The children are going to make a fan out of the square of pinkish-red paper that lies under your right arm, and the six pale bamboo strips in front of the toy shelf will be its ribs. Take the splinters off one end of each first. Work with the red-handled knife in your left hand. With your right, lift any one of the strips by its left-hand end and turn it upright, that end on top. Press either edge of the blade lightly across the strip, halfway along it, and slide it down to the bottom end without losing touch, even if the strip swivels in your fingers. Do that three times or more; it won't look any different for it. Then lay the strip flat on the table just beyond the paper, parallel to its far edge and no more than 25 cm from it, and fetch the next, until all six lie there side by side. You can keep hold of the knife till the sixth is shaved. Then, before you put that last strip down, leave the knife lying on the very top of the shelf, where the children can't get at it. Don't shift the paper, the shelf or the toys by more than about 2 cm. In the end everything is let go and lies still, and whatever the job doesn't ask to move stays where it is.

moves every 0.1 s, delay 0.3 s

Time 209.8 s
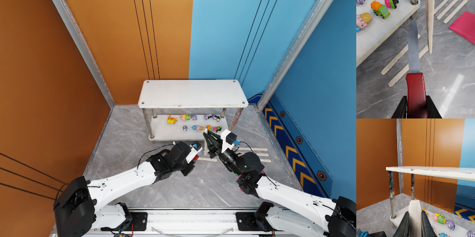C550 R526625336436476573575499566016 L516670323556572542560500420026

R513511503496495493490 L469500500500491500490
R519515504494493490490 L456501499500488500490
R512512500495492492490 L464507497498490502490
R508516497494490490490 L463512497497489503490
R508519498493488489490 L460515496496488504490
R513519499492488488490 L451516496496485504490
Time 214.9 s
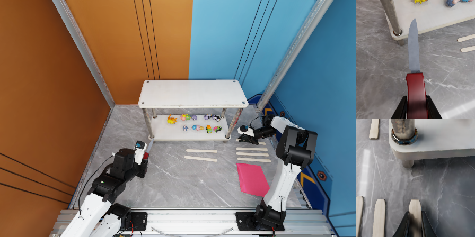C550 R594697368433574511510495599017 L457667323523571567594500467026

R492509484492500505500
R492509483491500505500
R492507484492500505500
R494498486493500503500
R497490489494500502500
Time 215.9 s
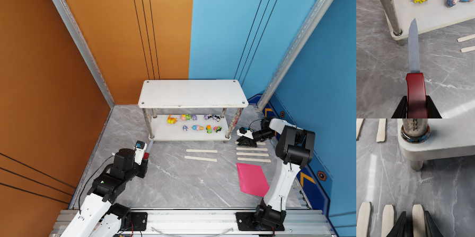C550 R592698364430571505510503599026 L457667323523571567594500467026

R503473505504500498500
R503473505504500498500
R503472505504500497500
R503473506505500497500
R503475506505500497500
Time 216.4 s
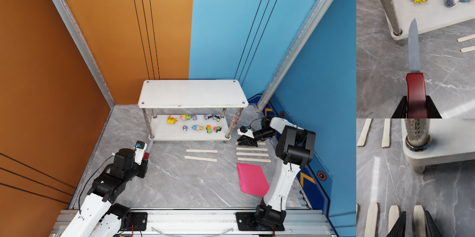C550 R592695363429570503510506599026 L457667323523571567594500467026

R503477506506500497500
R503477506506500497500
R503477506506500497500
R503478506506500497500
R503481506505500497500
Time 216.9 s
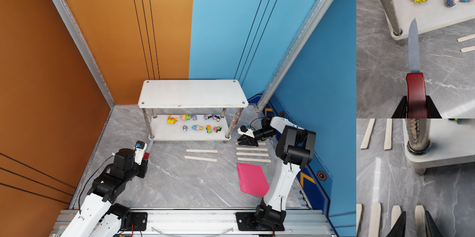C550 R592694363429570503510507599026 L457667323523571567594500467026

R502488504503500498500
R501497501
R500503499
R500504499
R500503499
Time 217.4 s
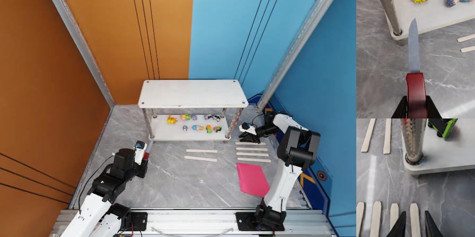C550 R592688365431572507510500599026 L457667323523571567594500467026

R500503500
R500503500
R500503500
R500503500
R500503500
R500503500
R499499485
R499496470
R499492458
R502486473504499499500
R505483476508499498500
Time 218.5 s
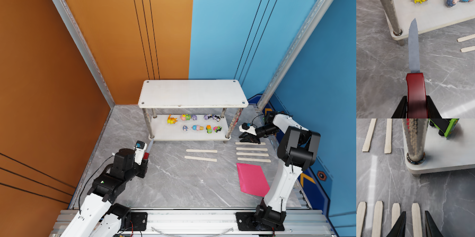C550 R591689360430571504510505599026 L457667323523571567594500467026

R503487471507498498500
R501489458504498499500
R502490472505498498500
R499490472505498497500
R495491467504498497500
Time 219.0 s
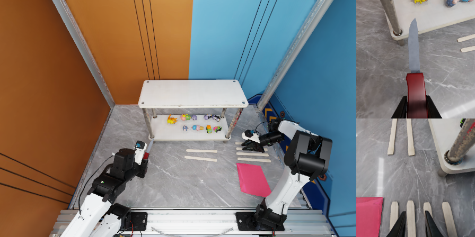C550 R591685346430571504512506599026 L457667323523571567594500467026

R492491458503498497500
R484490466504498493500
R474492474503498490500
R467495481502498488500
R461498490501500487500
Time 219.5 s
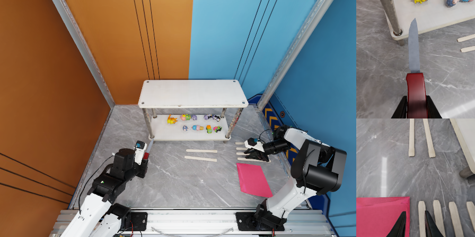C550 R589681332431573505512504599026 L457667323523571567594500467026

R462500497501502486500
R462502502500504486500
R462503505500506486504
R462503506500507486500
R463502507501507485500
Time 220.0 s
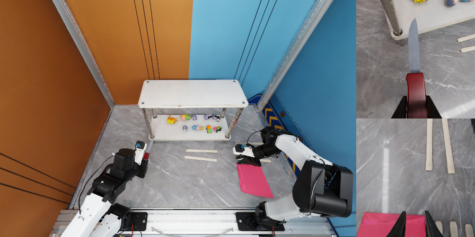C550 R572679326443582501505502600026 L457667323523571567594500467026

R477501508502507489500
R477499511504507490500
R473496515505507489500
R461495515506505488500
R471496514505504492500
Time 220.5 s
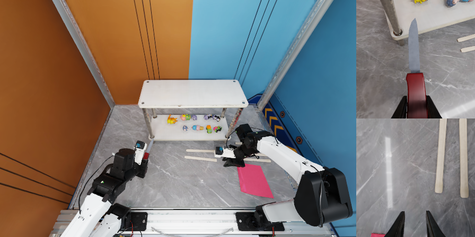C550 R558680324458591497507507600029 L457667323523571567594500467026

R473500513504506491500
R471500513503506490500
R460499512503504488500
R470498510503503492500
R474499509503505491505
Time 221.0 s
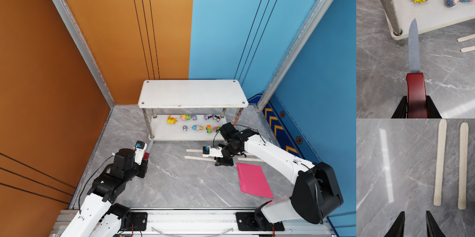C550 R544680325471596498508505600029 L457667323523571567594500467026

R472500508502505489505
R461500509503503488500
R470501506502502492500
R475503509502503491500
R475505514502504490500
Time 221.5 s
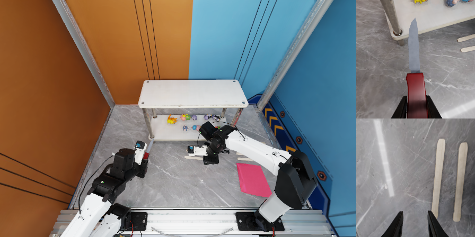C550 R529680327484599498508503600034 L457667323523571567594500467026

R468506519502503490500
R475507512502501492500
R488508513501501494500
R497508516501501496500
R496508520502501498500
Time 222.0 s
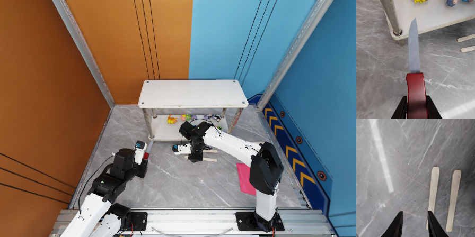C550 R516682331496600498510502599034 L457667323523571567594500467026

R497510520
R498508518
R498506517503500499500
R496505516
R496505515
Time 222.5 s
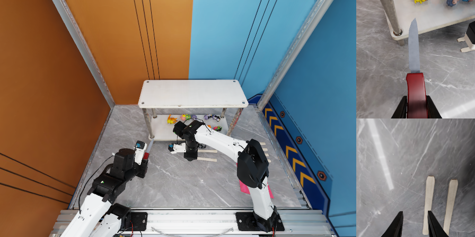C550 R515685334500600497512503599034 L457667323523571567594500467026

R497506515
R498506515
R499505512
R499503510
R498502508502498500500
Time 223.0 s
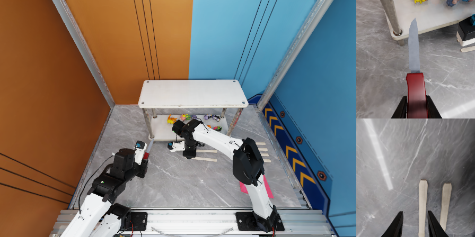C550 R513687338501600497513502599034 L457667323523571567594500467026

R498502508502498500500
R498502508502498500500
R499502507502498500500
R499501506
R499501505
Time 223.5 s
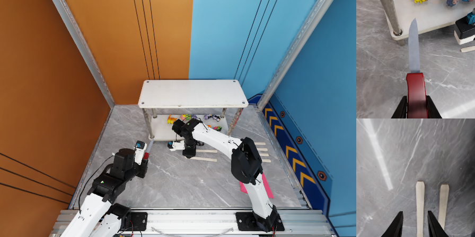C550 R513687339501600497513502599034 L457667323523571567594500467026

R498500504
R498500503
R498500502
R499500501
hold
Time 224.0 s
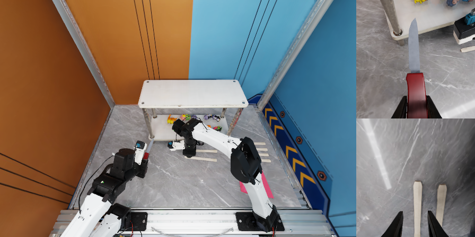C550 R513688340502600499511501599034 L457667323523571567594500467026

hold
hold
hold
R502513500
R504525500
